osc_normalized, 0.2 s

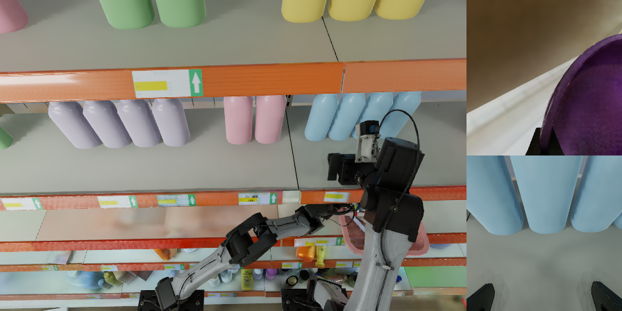R 279 -275 405, 83 1 -56, 0 -100 -2, 92. L 326 -394 246, 48 -73 49, -43 -68 -59, 7. Camera -106 3 984, 57 2 -82, 0 -100 -3

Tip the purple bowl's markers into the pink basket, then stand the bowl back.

[0.000, 0.000, 0.000, 0.000, 0.000, 0.000, -1.00, 0.000, 0.000, 0.000, 0.000, 0.000, 0.000, 1.00]
